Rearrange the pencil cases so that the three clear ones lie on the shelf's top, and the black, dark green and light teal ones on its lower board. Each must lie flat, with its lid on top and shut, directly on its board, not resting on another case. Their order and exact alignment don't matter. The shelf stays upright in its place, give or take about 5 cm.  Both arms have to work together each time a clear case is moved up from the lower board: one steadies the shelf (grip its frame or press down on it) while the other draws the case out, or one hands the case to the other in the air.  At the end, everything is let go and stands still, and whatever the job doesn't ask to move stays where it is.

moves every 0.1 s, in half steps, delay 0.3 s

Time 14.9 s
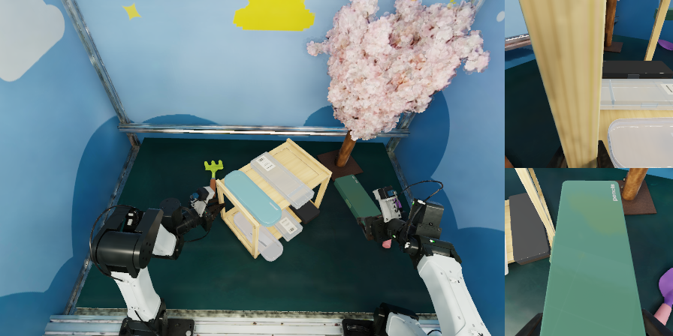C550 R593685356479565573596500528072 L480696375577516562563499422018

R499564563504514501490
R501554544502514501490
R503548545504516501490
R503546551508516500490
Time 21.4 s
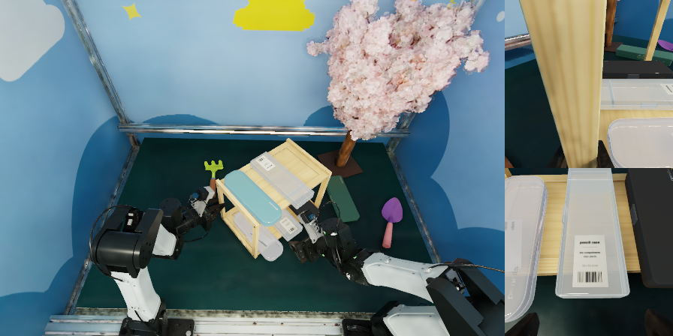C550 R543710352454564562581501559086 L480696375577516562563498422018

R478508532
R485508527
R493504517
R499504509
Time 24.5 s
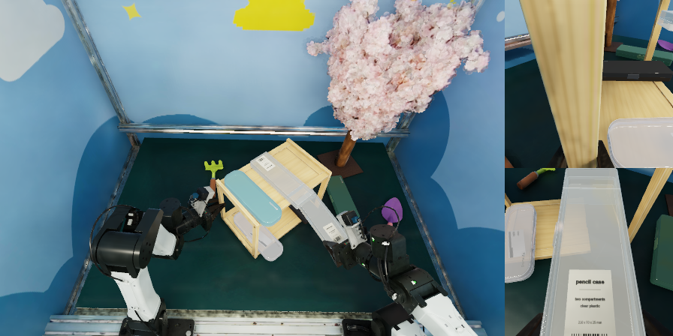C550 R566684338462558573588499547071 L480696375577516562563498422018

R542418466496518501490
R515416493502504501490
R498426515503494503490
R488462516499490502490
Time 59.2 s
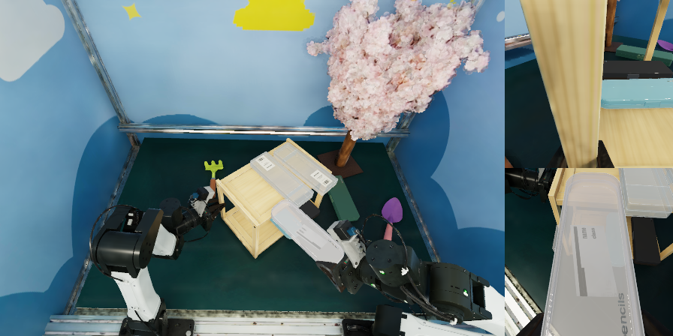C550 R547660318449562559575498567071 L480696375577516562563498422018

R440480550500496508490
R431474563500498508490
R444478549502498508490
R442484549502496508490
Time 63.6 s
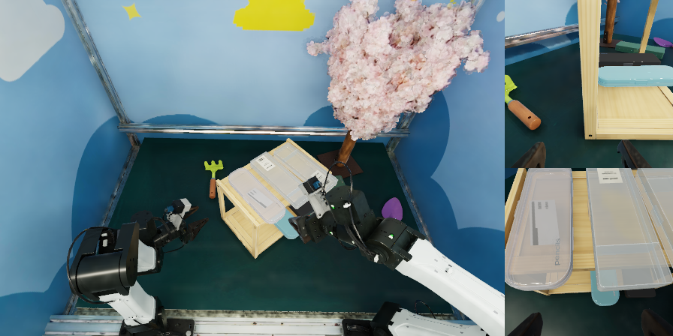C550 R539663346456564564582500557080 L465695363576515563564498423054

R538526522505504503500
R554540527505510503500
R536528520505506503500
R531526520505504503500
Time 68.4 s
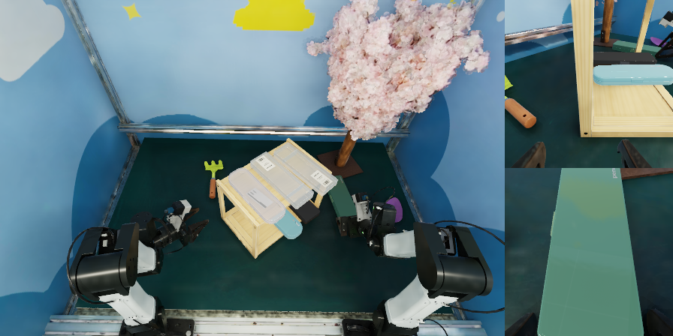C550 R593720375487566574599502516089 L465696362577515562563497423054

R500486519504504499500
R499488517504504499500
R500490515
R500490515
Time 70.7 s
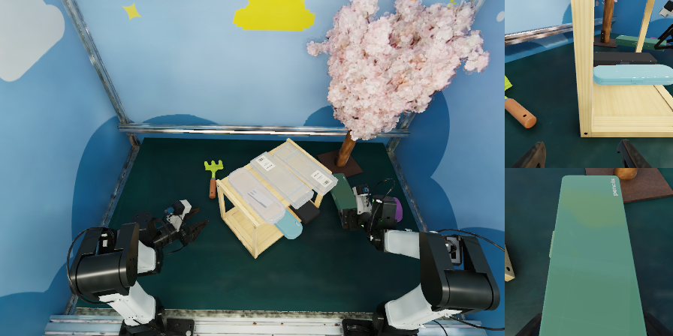C550 R592712377488564576599501515072 L465696362577515562563497423054

R502486506506500500490
R502486506506500500490
R502488506506500500490
R501490504
R501492504
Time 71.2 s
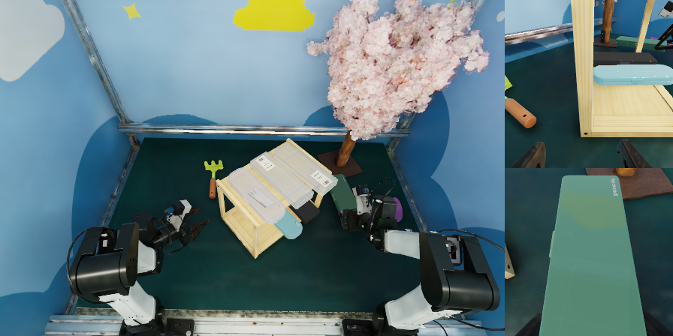C550 R592712377488565575599501515072 L465696362577515562563497423054

R499496502
hold
hold
R497504497
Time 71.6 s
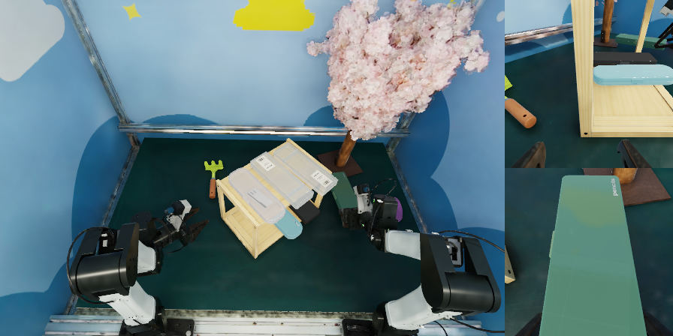C550 R592710378489563577599500514072 L465696362577515562563497423054

R499504496
R499504496
R499504496
R499504496
R499504496
R499504496
R494498468498504499490
R490490440496508499490
R494490445496508499490
R492490440494510500490
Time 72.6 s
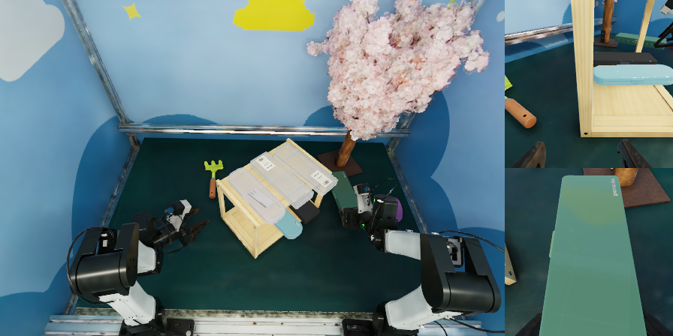C550 R592710377488562577599501515072 L465696362577515562563497423054

R491502430491512499490
R488506407487514498490
R494508425487514498490
R497510428487514498490
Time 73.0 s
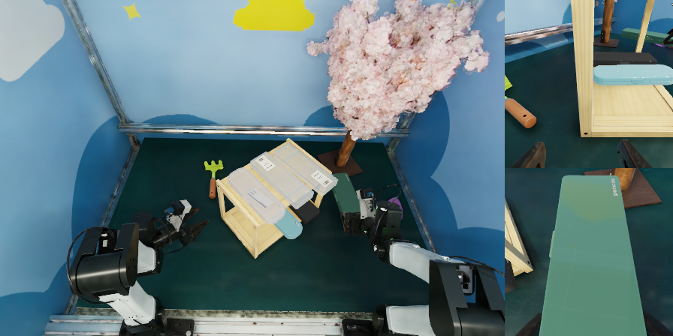C550 R590705370490560580599501512072 L465696362577515562563497423054

R496516420485514498490
R491518402482512497490
R495518422484512496490
R493522423482508495490
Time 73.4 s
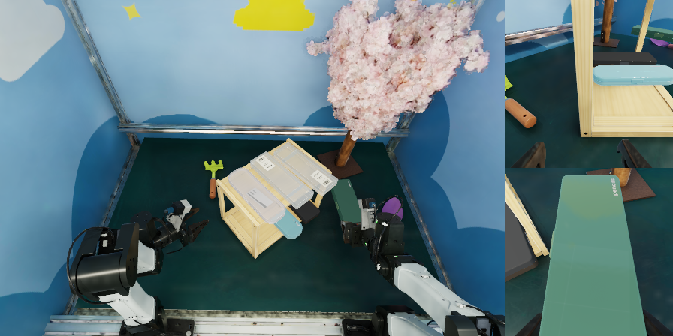C550 R587701359492559581600501509072 L465696362577515562563497423054

R489528418480506496490
R490532419479504494490
R474526430483494493490
R461526441483486491490
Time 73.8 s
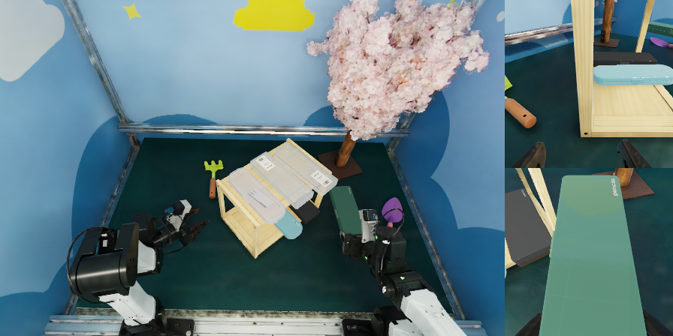C550 R583698348491557582600502509072 L465696362577515562563497423054

R464530452483484491490
R457518469489482491490
R450510486493482492490
R439506494496478493490
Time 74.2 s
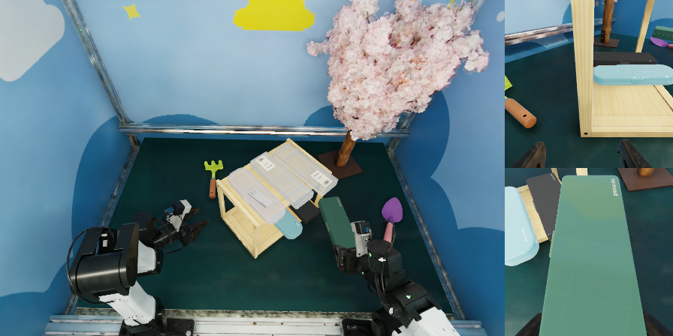C550 R574699338482559578598503520072 L465696362577515562563497423054

R432498504501478496490
R426484517508480500490
R413476525511480503490
R435468526514488504490
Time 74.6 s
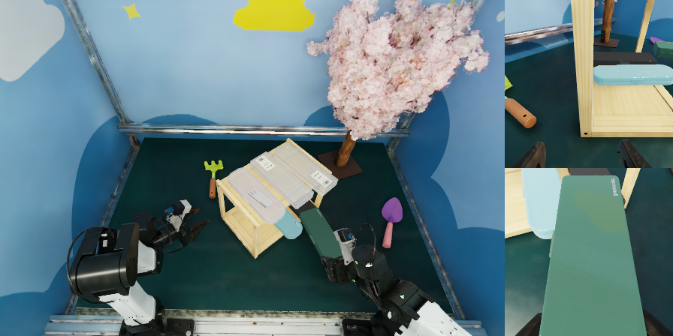C550 R565703333472566570594502535072 L465696362577515562563497423054

R430462532516490505490
R423468530514488506490
R407474531512484507490
R427474529512490505490
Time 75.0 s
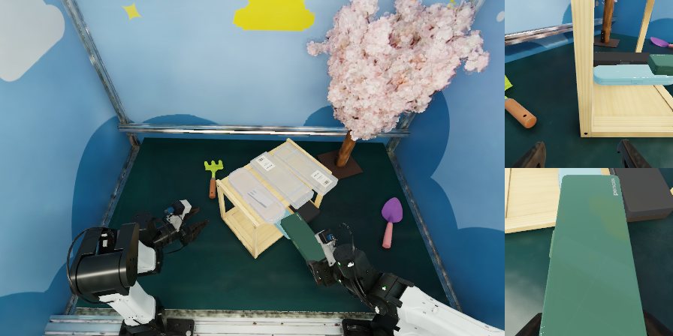C550 R554706333465568565588501547072 L465696362577515562563497423054

R425474529512492507490
R418478525511490507490
R428484524510492505490
R424486525510492505490
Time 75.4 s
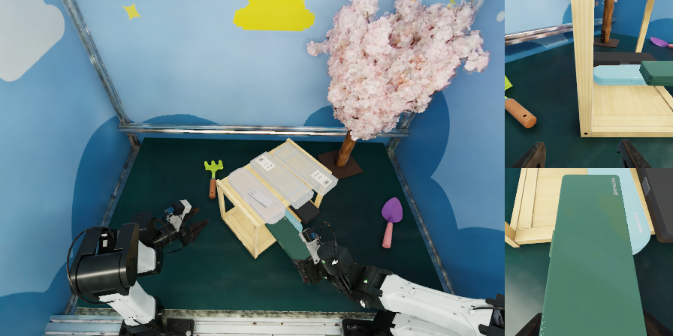C550 R542707335459567562583500555072 L465696362577515562563497423054

R418490525508492506490
R432488523507494504490
R456482520508498506490
R479476515508502506490
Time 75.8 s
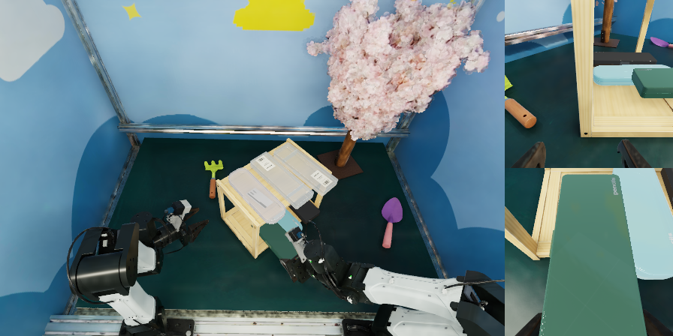C550 R532708336454567559579500561072 L465696362577515562563497423054

R485482513507502504490
R488484510506502500490
R488486510504502501490
R480512523
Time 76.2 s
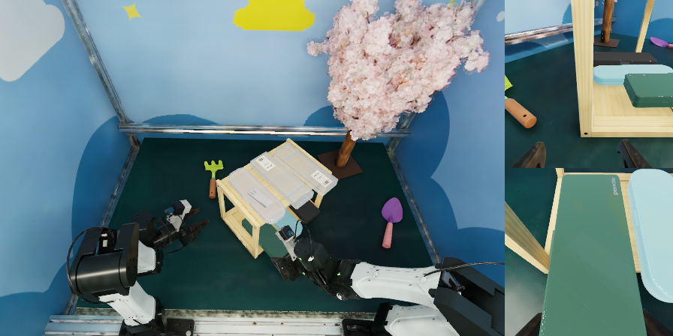C550 R527708337452565558578501563072 L465696362577515562563497423054

R473544535
R482546529
R485534526
R480512531508502506490
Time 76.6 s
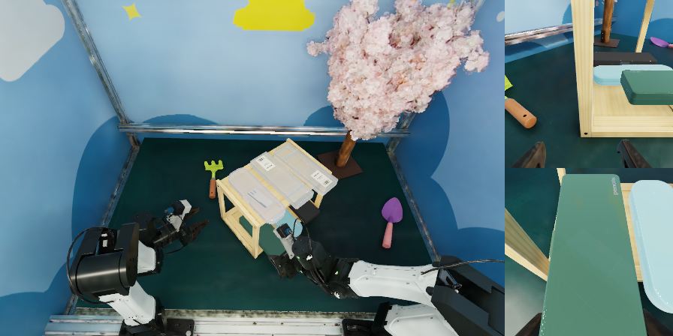C550 R524708339451564559578501563072 L465696362577515562563497423054

R485518527505502503490
R491522524
R500516515502500499514
R507516508499500498511
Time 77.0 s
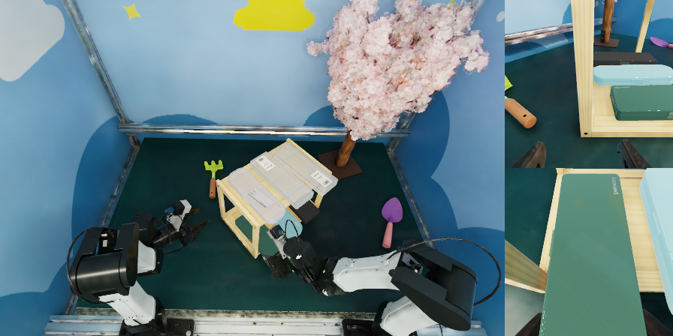C550 R520715342452564559578501563072 L465696362577515562563497423054

R511516503498500494508
R512518498496500493500
R512518498498500492500
R512518498498500494500
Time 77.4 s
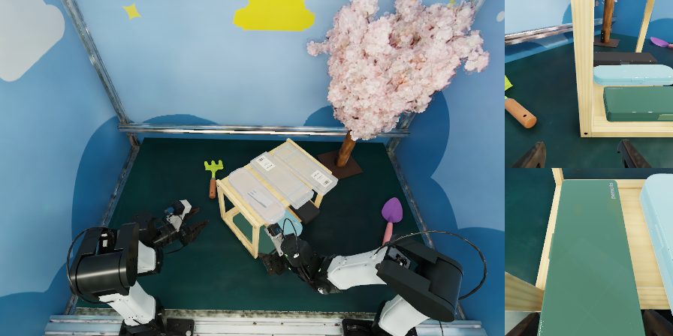C550 R518715345450561561578501562083 L465696362577515562563497423054

R523506485498500494500
R533492471
R551468449
R563450433
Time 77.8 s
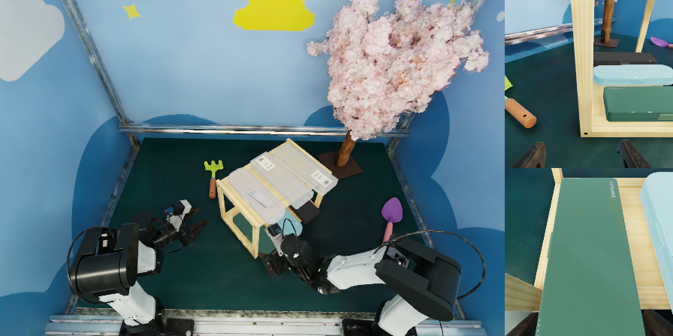C550 R518715345451562561578501562082 L465696362577515562563497423054

R568448421496500493500
R572460415493502490500
R567476431488504483500
R560486450485506479500
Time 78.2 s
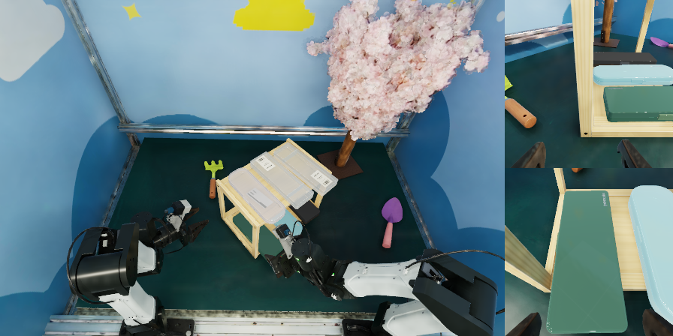C550 R523706339448558563578502563082 L465696362577515562563497423054

R546510471485506479500
R530514482488504483500
R519518488492502488500
R514512490495502491500
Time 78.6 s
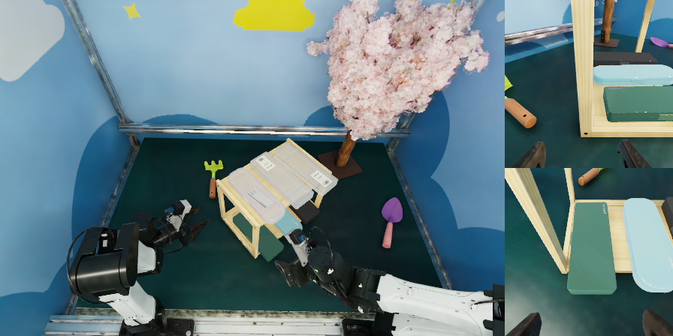C550 R530696331447558562577502563082 L465696362577515562563497423054

R508504493
R506502494
R505498496
R501496498
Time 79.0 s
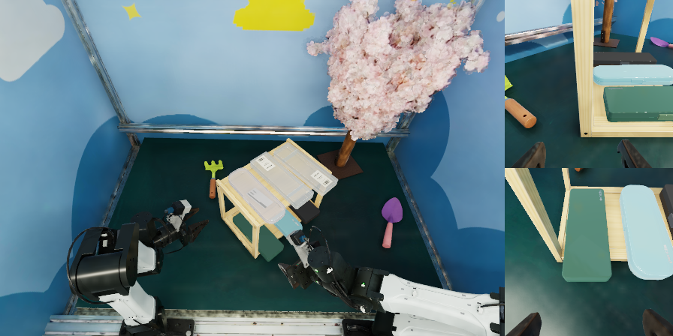C550 R532698330451563561578500563082 L465696362577515562563497423054

R500494500
R498496501
hold
hold
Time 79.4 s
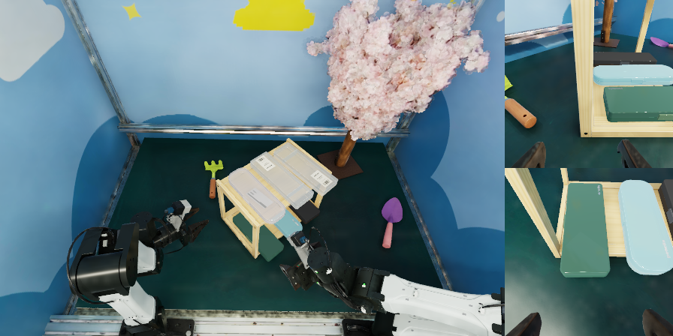C550 R533698329452564560578499563082 L465696362577515562563497423054

hold
hold
hold
hold
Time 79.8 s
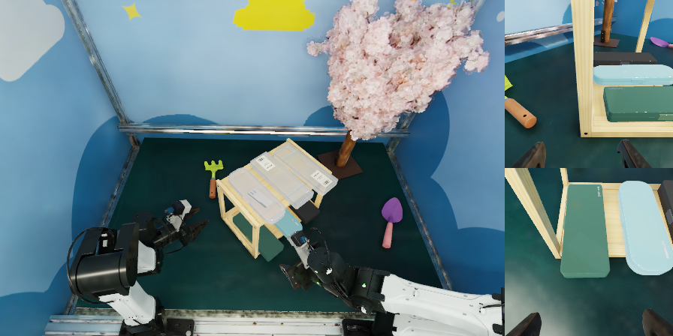C550 R533698329452564561578499562082 L465696362577515562563497423054

hold
hold
hold
hold
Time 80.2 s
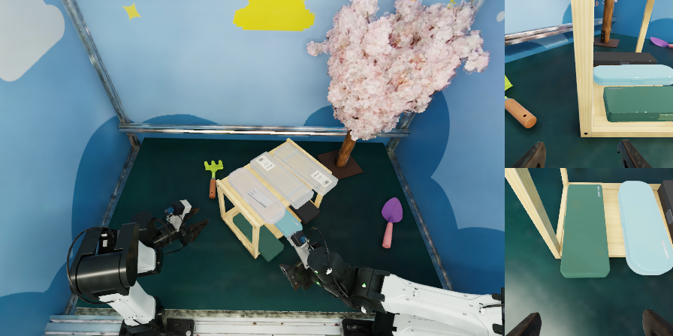C550 R533698329452564561578499562082 L465696362577515562563497423054

hold
hold
hold
hold
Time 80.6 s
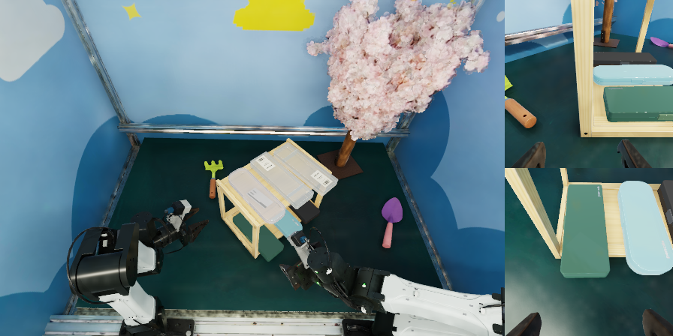C550 R533698329452564561578499562082 L465696362577515562563497423054

done
